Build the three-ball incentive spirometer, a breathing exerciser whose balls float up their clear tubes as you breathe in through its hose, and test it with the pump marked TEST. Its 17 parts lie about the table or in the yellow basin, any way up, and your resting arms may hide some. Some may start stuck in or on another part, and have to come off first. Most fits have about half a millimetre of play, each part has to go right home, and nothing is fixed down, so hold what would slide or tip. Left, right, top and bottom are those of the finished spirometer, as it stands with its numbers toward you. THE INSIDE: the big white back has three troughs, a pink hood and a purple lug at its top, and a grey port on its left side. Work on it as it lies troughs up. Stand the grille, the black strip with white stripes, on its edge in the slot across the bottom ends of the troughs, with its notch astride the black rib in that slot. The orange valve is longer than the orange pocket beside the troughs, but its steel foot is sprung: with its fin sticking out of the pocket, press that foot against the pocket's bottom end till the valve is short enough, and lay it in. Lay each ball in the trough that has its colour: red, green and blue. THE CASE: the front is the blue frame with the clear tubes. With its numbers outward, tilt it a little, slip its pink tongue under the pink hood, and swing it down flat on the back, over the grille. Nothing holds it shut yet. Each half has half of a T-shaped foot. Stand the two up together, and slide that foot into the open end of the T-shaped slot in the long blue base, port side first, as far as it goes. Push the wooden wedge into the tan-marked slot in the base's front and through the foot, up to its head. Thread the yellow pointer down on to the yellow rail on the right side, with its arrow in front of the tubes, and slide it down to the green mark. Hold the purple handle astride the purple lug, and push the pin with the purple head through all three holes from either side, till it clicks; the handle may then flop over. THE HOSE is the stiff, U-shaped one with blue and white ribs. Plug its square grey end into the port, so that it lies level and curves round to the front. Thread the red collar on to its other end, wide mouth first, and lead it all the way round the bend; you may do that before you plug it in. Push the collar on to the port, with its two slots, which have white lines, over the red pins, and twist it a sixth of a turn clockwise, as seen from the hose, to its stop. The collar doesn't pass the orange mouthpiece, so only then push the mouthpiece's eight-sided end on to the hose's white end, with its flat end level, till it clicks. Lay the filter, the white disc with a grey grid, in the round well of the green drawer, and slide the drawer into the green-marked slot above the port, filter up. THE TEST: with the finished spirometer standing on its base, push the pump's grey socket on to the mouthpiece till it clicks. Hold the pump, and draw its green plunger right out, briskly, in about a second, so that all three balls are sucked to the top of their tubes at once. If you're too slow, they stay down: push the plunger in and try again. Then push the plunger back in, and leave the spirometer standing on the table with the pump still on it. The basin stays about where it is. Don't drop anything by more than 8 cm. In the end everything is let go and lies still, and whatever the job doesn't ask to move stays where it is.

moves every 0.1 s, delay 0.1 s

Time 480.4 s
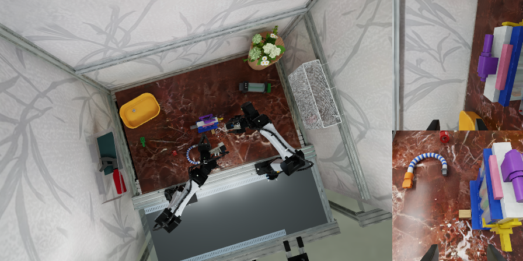C587 R545800261431570481474500597045 L511782254500534594526591467031

R501510473501499505500 L502493480494500485500
R500513470501499505500 L502493481493500484500
R502520461500499505500 L502490479493499482500
R501513471500499504500 L504488483495500484500
R496513475501500505500 L504490483494500484500
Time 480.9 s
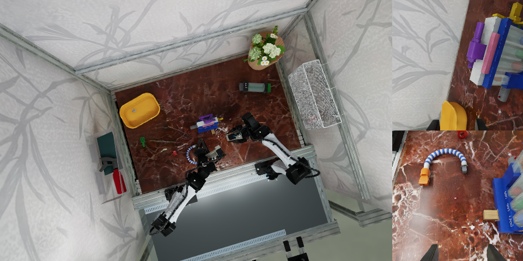C587 R548806247430568479471500596045 L507783248500542591540583462031

R493515474501501506500 L503493482493499483500
R494522464500500505500 L502493479492498482500
R495515474500501504500 L503491483494499485500
R489513480502502505500 L503492483494499485500
R485516481502503506500 L503494482493498484500
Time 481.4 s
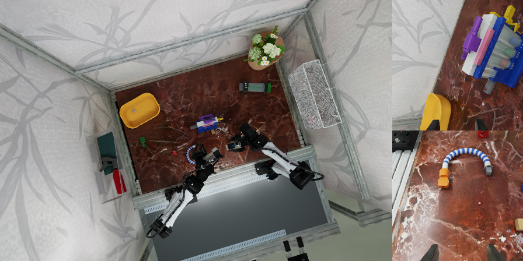C587 R546813235427565476469501595045 L505783243501549587554573458031

R483523473502502505500 L502494480492497482500
R487517483502503504500 L503492484494498485500
R481514488503504505500 L503493484494498485500
R476516489503505506500 L502495483493497484500
R473525481502504504500 L500495481492495483500
